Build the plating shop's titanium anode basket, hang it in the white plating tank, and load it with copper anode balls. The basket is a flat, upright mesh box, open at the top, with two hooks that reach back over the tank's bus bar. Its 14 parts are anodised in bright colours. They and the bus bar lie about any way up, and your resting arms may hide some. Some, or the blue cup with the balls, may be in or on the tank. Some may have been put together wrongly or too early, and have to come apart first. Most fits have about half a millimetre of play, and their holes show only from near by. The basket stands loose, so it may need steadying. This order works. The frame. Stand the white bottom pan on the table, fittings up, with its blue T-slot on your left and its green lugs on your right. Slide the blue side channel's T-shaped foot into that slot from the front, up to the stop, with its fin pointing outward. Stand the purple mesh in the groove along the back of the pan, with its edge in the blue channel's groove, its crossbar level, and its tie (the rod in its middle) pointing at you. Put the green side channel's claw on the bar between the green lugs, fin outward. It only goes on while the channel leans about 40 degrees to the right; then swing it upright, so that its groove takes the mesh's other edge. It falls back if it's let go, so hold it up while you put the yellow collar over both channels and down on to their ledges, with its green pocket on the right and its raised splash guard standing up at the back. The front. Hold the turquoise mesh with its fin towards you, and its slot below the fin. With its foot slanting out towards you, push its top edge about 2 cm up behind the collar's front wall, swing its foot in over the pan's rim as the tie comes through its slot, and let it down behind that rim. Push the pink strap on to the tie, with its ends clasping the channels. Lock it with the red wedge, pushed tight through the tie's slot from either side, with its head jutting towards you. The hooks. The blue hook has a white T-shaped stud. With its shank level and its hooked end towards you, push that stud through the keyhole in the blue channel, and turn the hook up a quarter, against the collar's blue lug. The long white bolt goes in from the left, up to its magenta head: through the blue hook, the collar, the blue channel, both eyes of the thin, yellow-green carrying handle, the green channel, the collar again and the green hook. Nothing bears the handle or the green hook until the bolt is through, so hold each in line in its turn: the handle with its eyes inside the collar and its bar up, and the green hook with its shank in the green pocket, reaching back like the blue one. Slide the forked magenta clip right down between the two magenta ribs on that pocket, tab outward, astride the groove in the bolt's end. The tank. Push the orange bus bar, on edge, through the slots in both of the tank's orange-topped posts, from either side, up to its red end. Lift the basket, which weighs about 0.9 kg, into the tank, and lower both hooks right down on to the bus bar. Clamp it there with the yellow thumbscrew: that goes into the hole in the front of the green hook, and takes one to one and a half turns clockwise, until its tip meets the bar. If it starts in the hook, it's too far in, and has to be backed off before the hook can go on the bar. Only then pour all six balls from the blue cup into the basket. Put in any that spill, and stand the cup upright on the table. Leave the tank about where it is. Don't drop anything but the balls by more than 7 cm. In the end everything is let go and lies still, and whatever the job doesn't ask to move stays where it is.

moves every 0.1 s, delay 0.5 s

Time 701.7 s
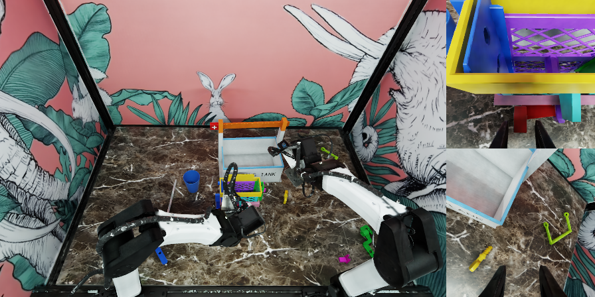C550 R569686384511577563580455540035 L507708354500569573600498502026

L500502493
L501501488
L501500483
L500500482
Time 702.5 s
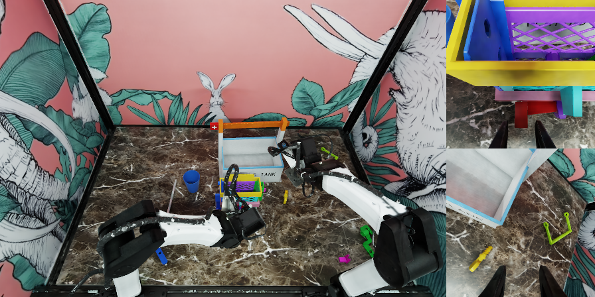C550 R569686384511577563580455540035 L507708352499569572600499502027

L499496506501499500521
L503496508
L503498510500499500500
L504499511
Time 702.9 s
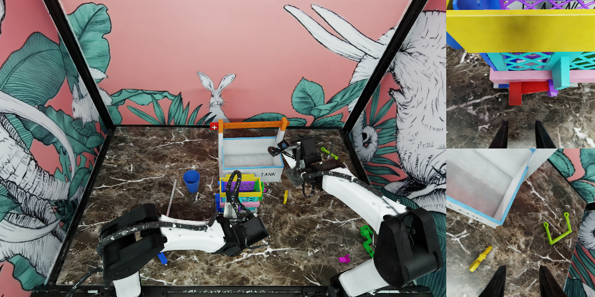C550 R569686384511577563580455540035 L508709347500570571600499501037

L505499511
L505499509
L505499509
L504500508499501501500
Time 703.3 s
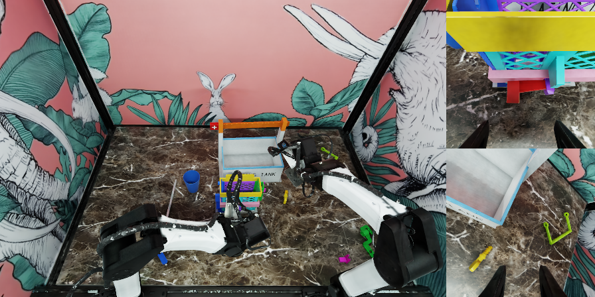C550 R569686384511577563580455540035 L509708347500570571600498501067

L502500505
L501501503
hold
hold
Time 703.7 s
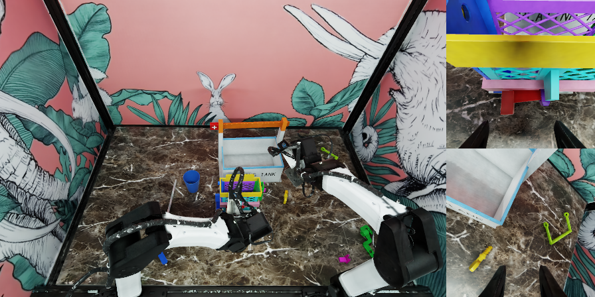C550 R569686384511577563580455540035 L510708350499570572600498503067

hold
hold
hold
L502501499
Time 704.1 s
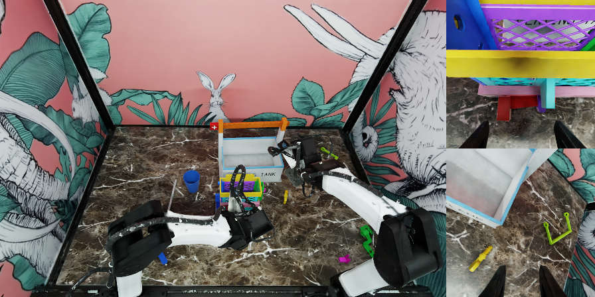C550 R569686384511577563580455540035 L511708351499569572600498503067

hold
hold
hold
hold
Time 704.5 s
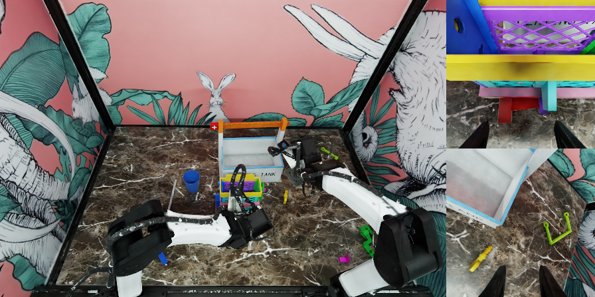C550 R569686384511577563580455540035 L511708352499570572600499503067

L499500503
L499500506
L499500508
L500500509501500501500
